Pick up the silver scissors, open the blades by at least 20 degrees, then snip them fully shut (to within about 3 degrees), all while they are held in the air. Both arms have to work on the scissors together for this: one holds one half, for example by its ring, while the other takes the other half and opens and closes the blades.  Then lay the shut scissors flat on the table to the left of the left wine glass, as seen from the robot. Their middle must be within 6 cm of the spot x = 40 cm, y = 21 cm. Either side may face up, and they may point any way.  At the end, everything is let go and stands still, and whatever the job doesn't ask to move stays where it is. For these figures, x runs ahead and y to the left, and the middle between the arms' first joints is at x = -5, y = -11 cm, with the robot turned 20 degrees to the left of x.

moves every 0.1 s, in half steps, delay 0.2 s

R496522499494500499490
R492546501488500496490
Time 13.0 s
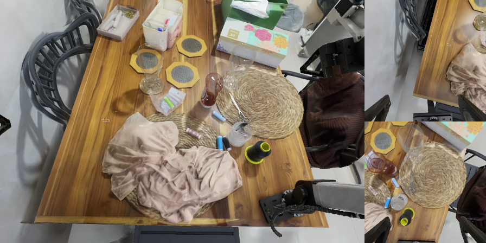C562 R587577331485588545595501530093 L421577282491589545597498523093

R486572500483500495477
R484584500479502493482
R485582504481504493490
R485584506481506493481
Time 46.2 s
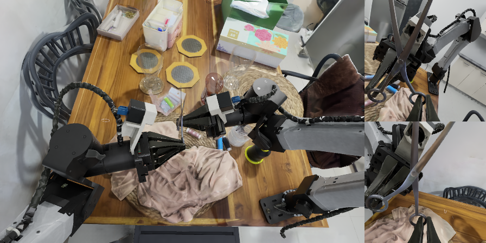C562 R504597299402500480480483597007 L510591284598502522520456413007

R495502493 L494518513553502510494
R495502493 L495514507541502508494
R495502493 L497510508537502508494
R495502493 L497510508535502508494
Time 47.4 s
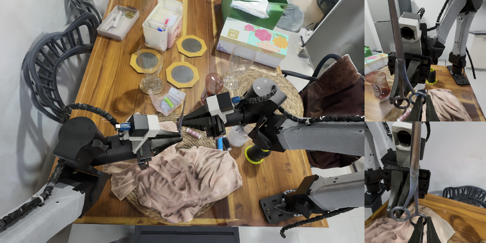C562 R504597299402500480480482596007 L509595290598501522522504403007

R495500491 L498500498508502501494
R495500493 L498500498508502501494
R495500493 L498500498508502501494
R495500491 L498500498508502501494
R495500491 L498500498508502501494
R495500493 L498500498508502501494
R495500493 L498500498508502501494
R495500493 L498500498508502501494
R495500491496500499514 L498500498508502501494
R495500493496500499505 L498500500508502501494
R495500491 L498500498506502501494
R498500488496496497500
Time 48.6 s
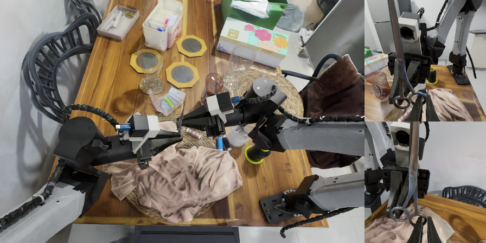C562 R504597300402500481481482597012 L509596290597501522522506403007

R502500490 L499500496
R505500491 L499500496
R509500491 L499498496
R514500490 L499498496
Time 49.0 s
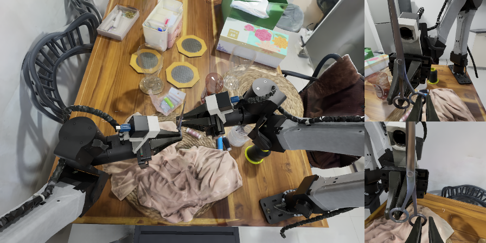C562 R504597300402500482482483597012 L509596290597501523523507403007

R520500491 L499498496
R525500494
R531500499
R534500503 L497498504
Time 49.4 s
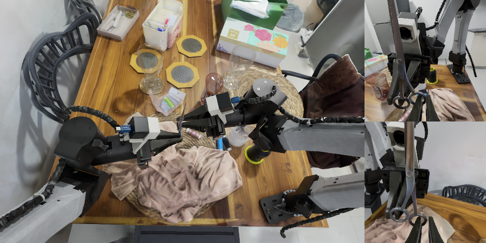C562 R504597299402501481481483597012 L509596289598501521521508402007

R538500506 L481498505500490502494
R539502508 L465498505500486502494
R531504507498500500505 L447500504496472510494
R523506506498500500505 L431506503491462517494
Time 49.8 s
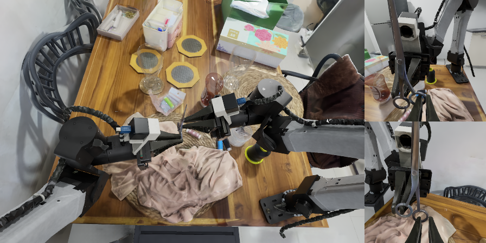C562 R507597298402500479479483596012 L509595289598501520520509402007

R518506503498500500506 L430522507484456524494
R515502506 L431540516477452529494
R515502508498502500518 L433560526469448530494
R515504508498504498517 L432560534467446531494
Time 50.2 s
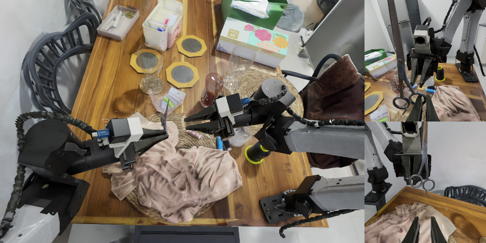C562 R509597298402500478478483596018 L500590289594504535534514407007

R511502506498502498528 L431550538471446532494
R508500501500502500520 L429544542473448532494
R504500501500500500525 L426546543473448532494
R502502500498500500516 L424548545471448532494
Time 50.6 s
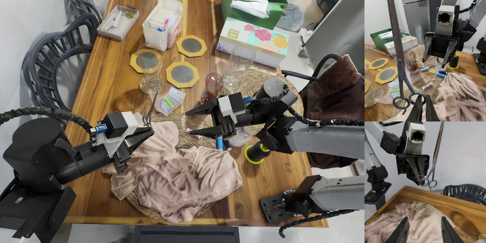C562 R510597299402500479479484596049 L491595294581521554554510416007

R500500502500500500508 L426548545471448530494
L426548549471448530494
L425552551469448530494
L425552553467448529494
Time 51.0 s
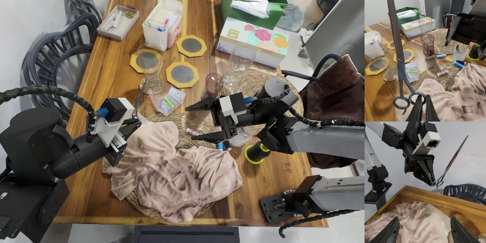C562 R511597299402500479479484597069 L482599301563538567570510429007

L427552553467450527494
L429552554465450527494
L433552552464452525494
L435552553464452523494
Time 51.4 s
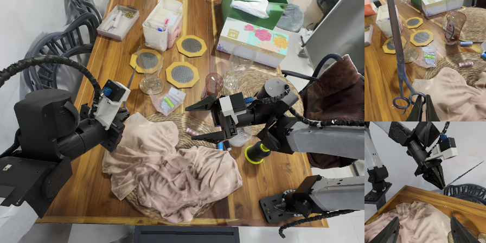C562 R511597299402500479479484597069 L473606310541556572582512445007

L435554551462452520494
L438558547461452518494
L442562546457454516494
L445564542455454513494
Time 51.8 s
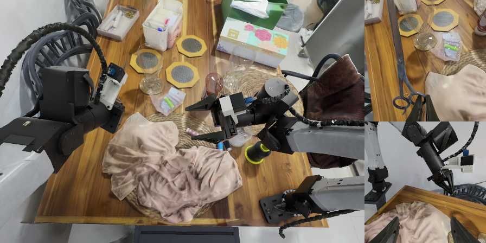C562 R511597299402500479479484597069 L465613321519571567591513460007

L448566536454454511494
L447568530454454509494
L452572525450456506494
L452576521449458504494
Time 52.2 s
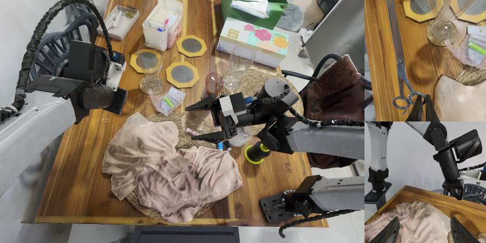C562 R511597299402500479479484597069 L461621332505584555596511475007

L453582517445466504494
L454586507443474501494
L463568488453482503494
L471564475453488501494
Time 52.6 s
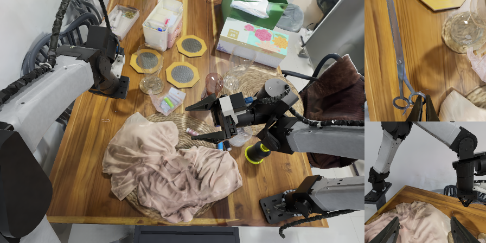C562 R511597299402500479479484597069 L457631342498593537599507487007

L480556471456492499494
L483544477464494498494
L482548471464494498494
L484546463464494498494
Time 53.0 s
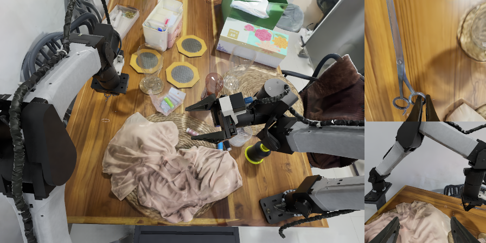C562 R511597299402501479479484597069 L454638346496597523599506490007

L487534470472496500494
L487534466472496500494
L487532466472496500494
L486534472476496500494
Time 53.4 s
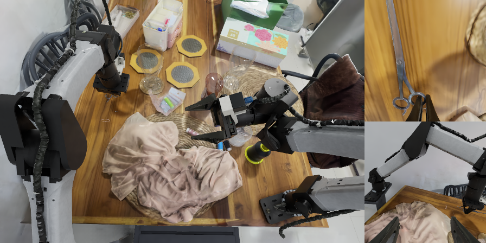C562 R511597299402500479479484597069 L454643347498599514599504491007

L485538467480496501494
L484536461480496501494
L485536465482496501494
L487536470484496501494
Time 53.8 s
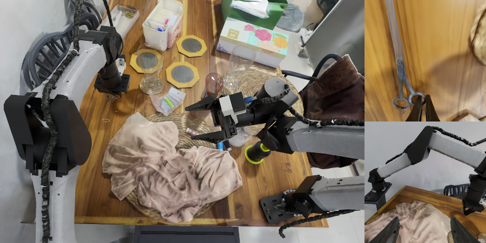C562 R511597299402500479479484597069 L454645347498600510600503491007

L487534470486496502494
L487534470484496501494
L487530470486496502494
L486524474486496502494
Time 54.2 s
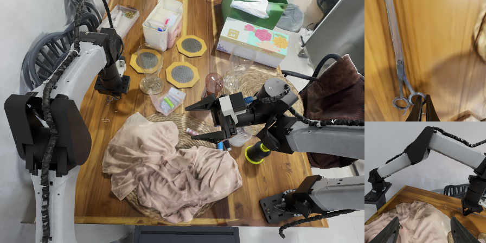C562 R511597299402500479479484597069 L454646347498600509600502491007

L486524472486496502494
L486524472486496502494
L488522472486496502494
L490520476488498502494
L495514483491498503494
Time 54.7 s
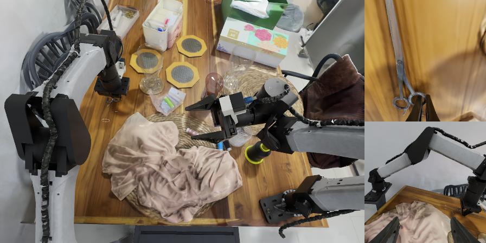C562 R511597299402500479479484597069 L453647346498600507600502491007

L498506490
L499502494
hold
hold
